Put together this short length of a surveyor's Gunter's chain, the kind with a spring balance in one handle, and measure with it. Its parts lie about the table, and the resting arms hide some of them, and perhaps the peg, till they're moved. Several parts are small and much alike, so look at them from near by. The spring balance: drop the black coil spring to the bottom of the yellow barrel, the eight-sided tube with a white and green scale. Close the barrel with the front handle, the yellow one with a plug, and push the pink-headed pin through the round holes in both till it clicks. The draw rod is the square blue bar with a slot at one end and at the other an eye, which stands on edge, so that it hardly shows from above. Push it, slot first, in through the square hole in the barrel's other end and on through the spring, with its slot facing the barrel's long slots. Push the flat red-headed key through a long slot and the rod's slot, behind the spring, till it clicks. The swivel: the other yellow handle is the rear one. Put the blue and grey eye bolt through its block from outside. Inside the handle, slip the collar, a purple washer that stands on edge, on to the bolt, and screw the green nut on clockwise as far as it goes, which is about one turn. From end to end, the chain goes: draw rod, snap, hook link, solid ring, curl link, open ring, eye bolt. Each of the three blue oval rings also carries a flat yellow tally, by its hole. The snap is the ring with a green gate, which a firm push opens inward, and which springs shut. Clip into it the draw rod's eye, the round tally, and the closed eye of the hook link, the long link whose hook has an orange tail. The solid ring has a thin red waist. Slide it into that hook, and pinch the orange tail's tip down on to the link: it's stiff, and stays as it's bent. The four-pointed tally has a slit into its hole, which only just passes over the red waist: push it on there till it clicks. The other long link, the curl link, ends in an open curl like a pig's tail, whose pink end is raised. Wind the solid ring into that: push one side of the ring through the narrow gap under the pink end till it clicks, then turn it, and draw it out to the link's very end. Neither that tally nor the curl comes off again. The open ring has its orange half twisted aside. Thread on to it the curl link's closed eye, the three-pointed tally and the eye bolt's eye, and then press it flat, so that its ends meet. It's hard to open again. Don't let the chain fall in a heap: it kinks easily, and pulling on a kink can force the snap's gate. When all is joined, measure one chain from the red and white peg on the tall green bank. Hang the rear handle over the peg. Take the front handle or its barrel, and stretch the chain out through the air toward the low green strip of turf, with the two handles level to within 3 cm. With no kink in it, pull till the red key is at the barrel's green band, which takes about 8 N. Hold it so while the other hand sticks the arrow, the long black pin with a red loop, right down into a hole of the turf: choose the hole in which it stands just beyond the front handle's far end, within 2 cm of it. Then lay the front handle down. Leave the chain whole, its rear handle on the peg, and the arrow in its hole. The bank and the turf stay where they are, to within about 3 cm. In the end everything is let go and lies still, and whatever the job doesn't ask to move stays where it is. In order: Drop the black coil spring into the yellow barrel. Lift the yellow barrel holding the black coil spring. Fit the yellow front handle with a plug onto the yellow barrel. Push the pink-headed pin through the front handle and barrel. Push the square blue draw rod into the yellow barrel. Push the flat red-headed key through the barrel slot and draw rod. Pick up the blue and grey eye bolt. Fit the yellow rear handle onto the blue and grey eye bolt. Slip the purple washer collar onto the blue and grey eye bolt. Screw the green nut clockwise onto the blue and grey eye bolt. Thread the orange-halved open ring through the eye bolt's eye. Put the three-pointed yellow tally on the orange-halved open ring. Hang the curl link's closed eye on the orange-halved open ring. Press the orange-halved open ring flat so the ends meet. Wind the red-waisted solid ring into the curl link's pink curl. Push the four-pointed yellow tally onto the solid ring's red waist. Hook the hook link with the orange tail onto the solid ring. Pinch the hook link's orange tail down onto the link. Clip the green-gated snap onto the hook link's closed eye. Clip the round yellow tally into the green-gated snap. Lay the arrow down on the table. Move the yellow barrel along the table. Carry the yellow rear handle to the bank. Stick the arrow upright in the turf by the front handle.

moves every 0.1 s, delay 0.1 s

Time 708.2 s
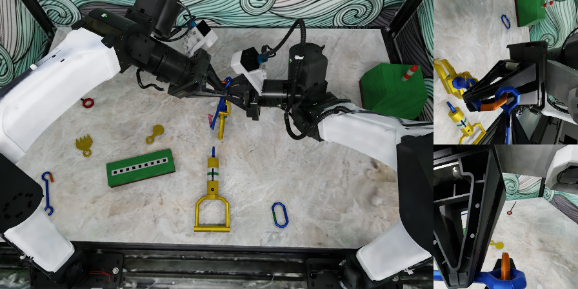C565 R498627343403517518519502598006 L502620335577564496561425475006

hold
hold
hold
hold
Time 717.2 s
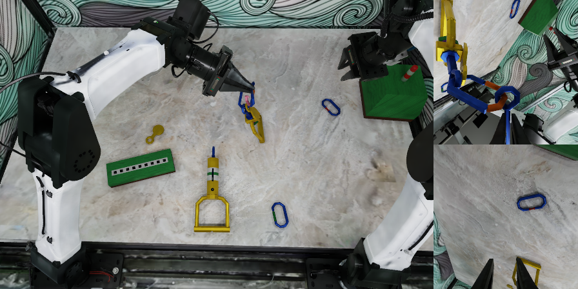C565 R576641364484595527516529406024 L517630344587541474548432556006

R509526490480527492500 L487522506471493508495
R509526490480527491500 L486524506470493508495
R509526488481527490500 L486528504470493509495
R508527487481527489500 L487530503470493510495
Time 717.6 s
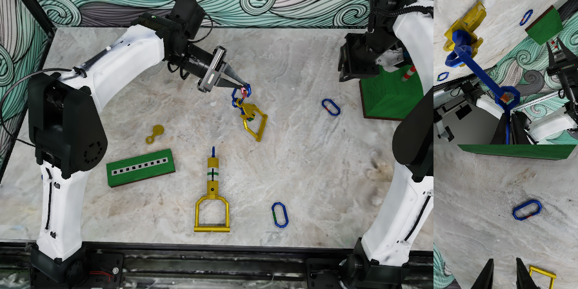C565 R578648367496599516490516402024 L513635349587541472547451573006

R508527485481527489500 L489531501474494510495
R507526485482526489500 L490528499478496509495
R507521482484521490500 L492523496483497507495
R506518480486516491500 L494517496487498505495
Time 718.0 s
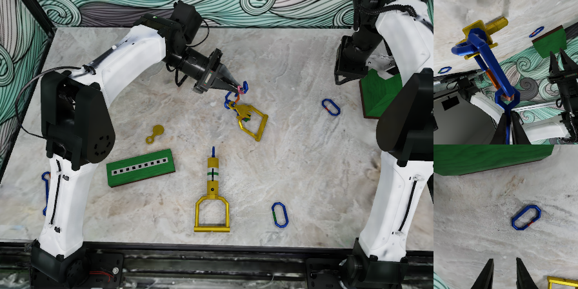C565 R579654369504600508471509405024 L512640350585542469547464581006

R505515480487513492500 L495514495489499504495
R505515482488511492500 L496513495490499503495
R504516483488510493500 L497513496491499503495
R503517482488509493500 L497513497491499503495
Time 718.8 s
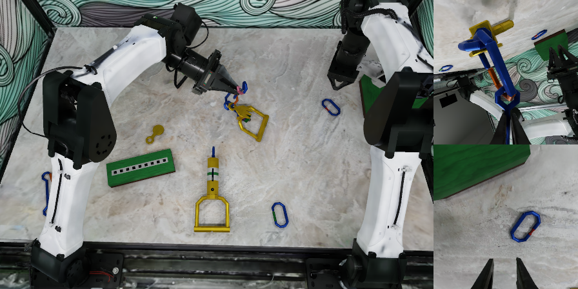C565 R580659369512599500455506411024 L511640349585543469547466582006

R502506480490501496500 L497512497492499503495
R502506481490501497500 L497513497492499503495
R501506481490501497500 L497513497492499503495
R501506481490501497500 L497513497492499503495
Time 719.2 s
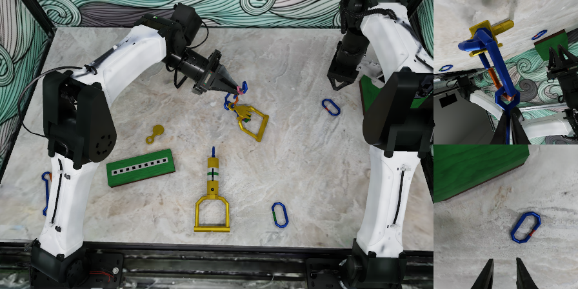C565 R581659368513599500454506411024 L511640349585543469547467582006

R501507482490500497500 L497513497492499503495
R501507482490500497500 L497513497492499503495
R501507482490500497500 L497511497493499502495
R501508481490500497500 L498508498495500502495
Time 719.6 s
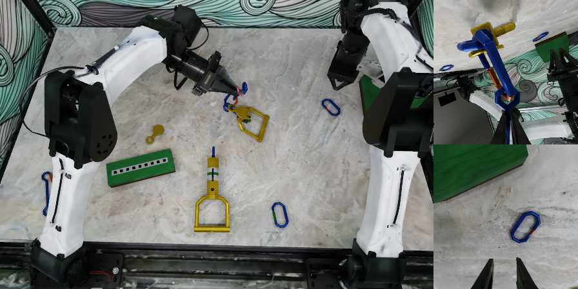C565 R581659369513599500454506411024 L511642349584543468547470583006

R501508481490500497500 L498503498
R501508481490500497500
R501508482490500497500
R501508481490500497500
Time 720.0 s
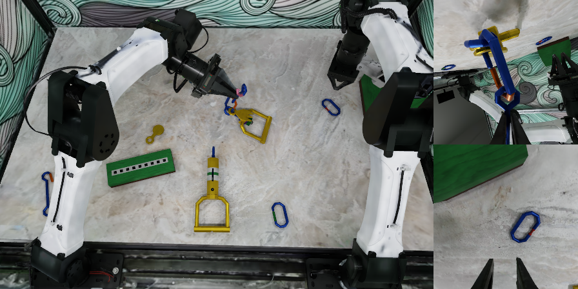C565 R581658369513599500454506411024 L510643349584543467547473584006

R501508481490500497500
R501508481490500497500
R501508482490500497500
R501508482490500497500
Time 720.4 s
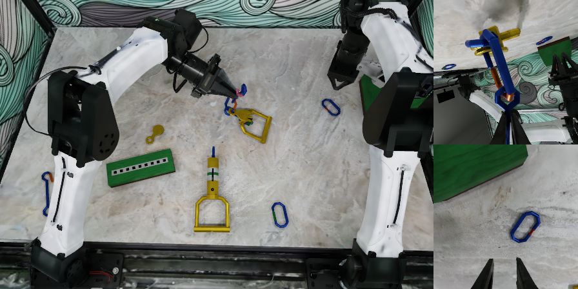C565 R581659368513599499454505411024 L510643349584543466547473584006

R501508483491500497500
R501507485492500498500
R501505486493500498500
R501506486493500498500
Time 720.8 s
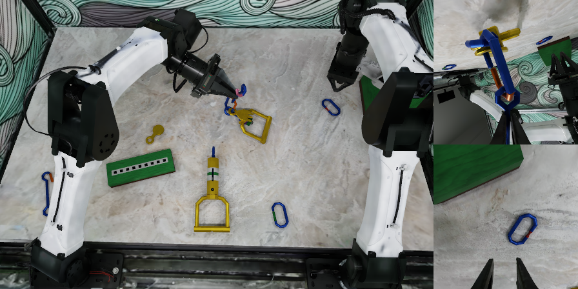C565 R581659367514599498454504411024 L510643349584543466547473584006

R501506486493500498500
R501506486493500498500
R501506486493500498500
R501506486493500498500
R501505487493500498500
R500504489495500499500
R500503493497500499500
R500503495
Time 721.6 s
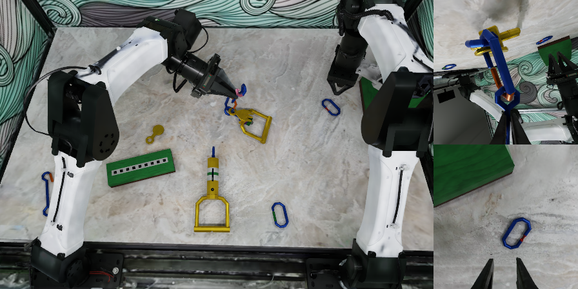C565 R581661364515599492454500411024 L510643349584543466547473584006

hold
hold
R500498500
R500498501
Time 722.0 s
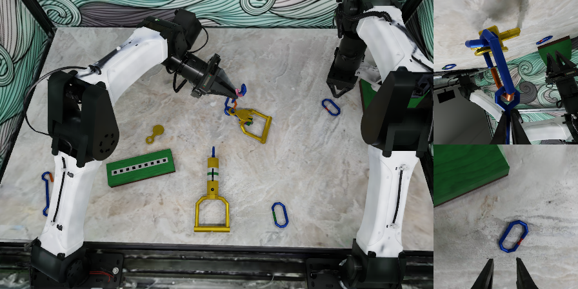C565 R581661364515598492454499411024 L510643349584543466547473584006

R500498501
R500497501
R500498501
R500498501
R500498501
R500497501
R503506499500501500500
R506515498
R506514498
R507513502503502501500
R506508506505502501500
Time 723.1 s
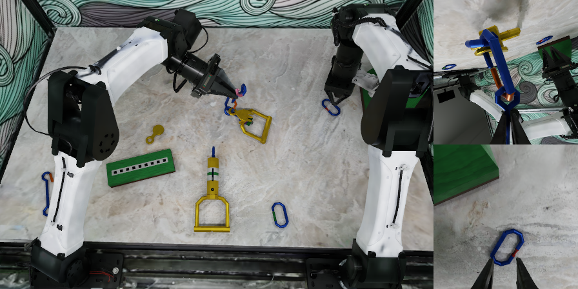C565 R581667361515598487454496411024 L510643349584543466547473584006

R506508506505502501500
R506501507506501501500
R506499508506501501500
R506498507506501501500
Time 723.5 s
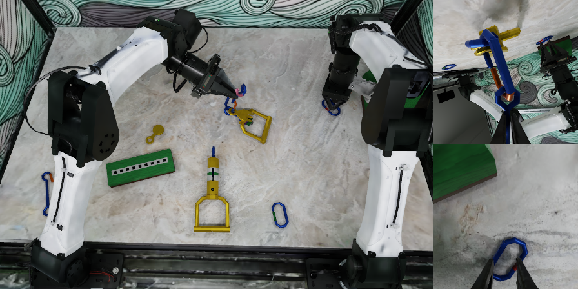C565 R581673361515598487454495411024 L510643349584543466547473584006

R505497507505501501500
R506500507505501501500
R506503507505501501500
R506505507505501501500
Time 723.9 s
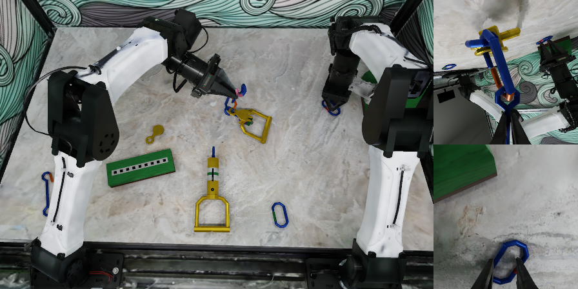C565 R581673361515598488454496411024 L510643349584543466547473584006

R506505507504501501500
R506505507503501501500
R506505507503501501500
R506505507503501501500
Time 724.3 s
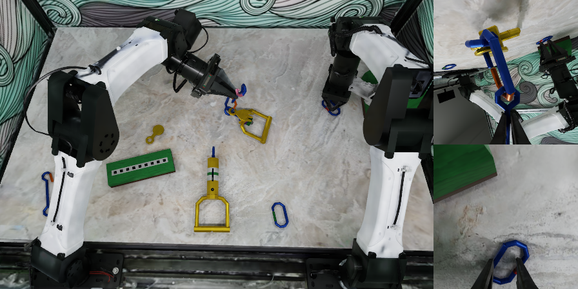C565 R581673361515598489454498411024 L510643349584543466547473584006

R506505507503501501500
R506505507503501501500
R506505507503501501500
R505505506503501501500
R505504506503501501500
R505504506503501501500
R505505505
R505505505
R505505505
R504504505
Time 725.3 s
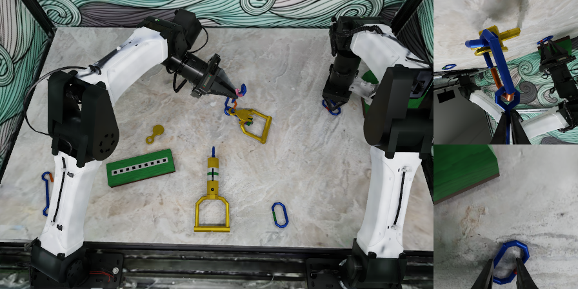C565 R581673361515598490454498411024 L510643349584543466547473584006

R504504505
R504504505
R504504505
R504504505
R504504505
R504504504
R503500504501500499500
R502496503499499497500
R504495505497497493500
R505495507495495489500
R505499502495496490500
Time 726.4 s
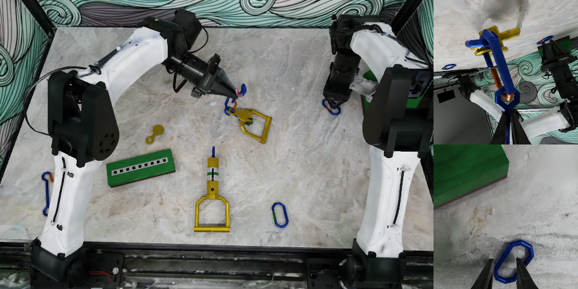C565 R583672364520598491454501411024 L510643349584543466547473584006

R502504496495497493500
R500506492495498496500
R501506493496499498500
R501505493496499499500
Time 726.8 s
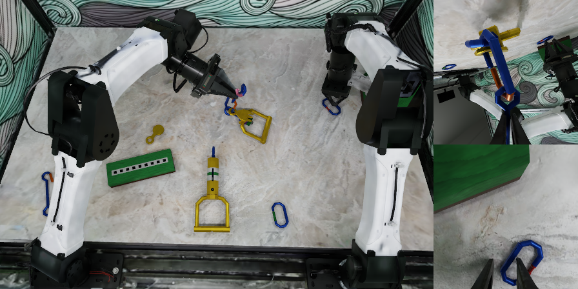C565 R584673364525596489456502410024 L510643349584543466547473584006

R500505494496499499500
R500504495497499499500
R500504495497499499500
R500504495497499499500
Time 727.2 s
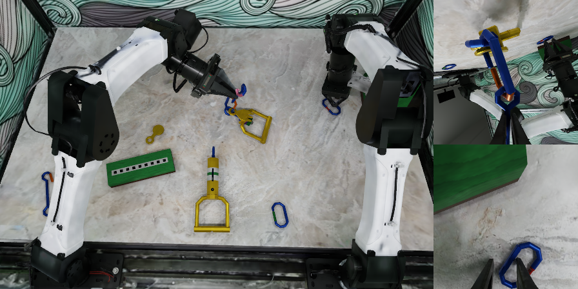C565 R584673364525596489456501410024 L510643349584543466547473584006

R500503496497499499500
R500503497
R499503497
R499502497
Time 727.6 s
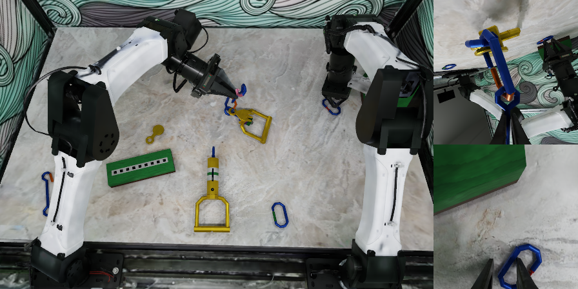C565 R584674363526596488456500410024 L510643349584543466547473584006

R499501497
R499500497
R499500497
R499500497
R499500497
R499500497
R499500498
R499500498
hold
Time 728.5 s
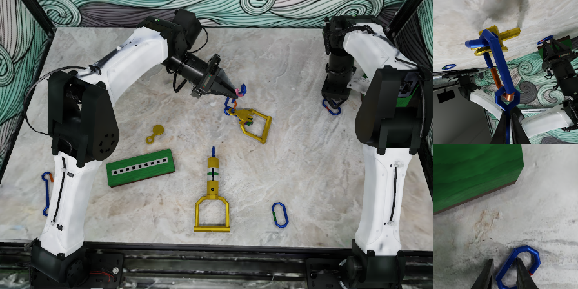C565 R584674363526596487457499410024 L510643349584543466547473584006

hold
hold
hold
R500499501500500500476
R500499502500500500476
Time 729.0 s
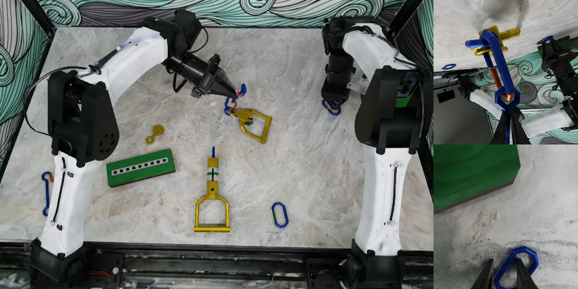C565 R584674362526595486457499410009 L510643349584543466547473584006

R499500502501500500492
hold
hold
hold
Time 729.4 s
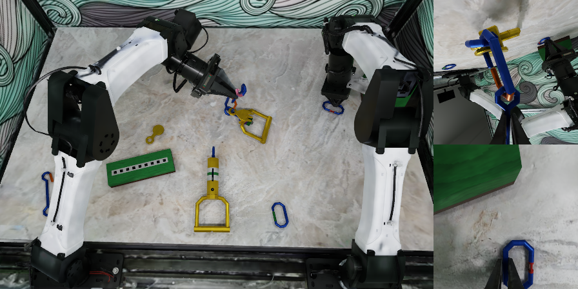C565 R584674363527595486457499410006 L510643349584543466547473584006

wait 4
R495492499
R491483497
R484470495503495501496
R479458492505489501496
R482454492506489501496
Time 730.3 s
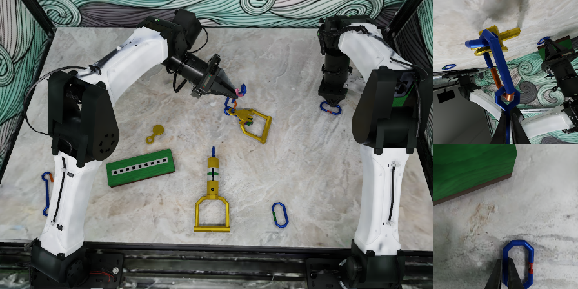C565 R580673361527595485461497408006 L510643349584543466547473584006

R483446496511485501496
R483445499514481501496
R489459499511485500496
R486457501512482499496
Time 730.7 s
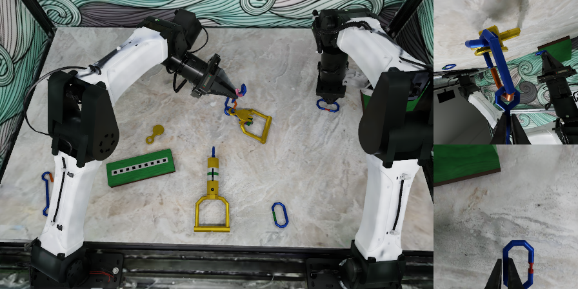C565 R573660357528596497475504403006 L510643349584543466547473584006

R484457503513480499496
R488464500511484499496
R484457501513482498496
R481454502515481498496
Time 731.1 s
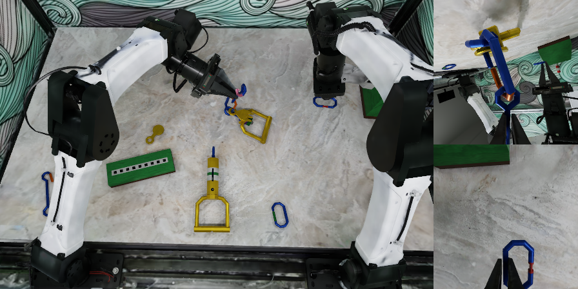C565 R568652356528596509491511401006 L510643349584543466547473584006

R486462502512484498496
R482458502513483498496
R481456502514481497496
R485464500512485497496
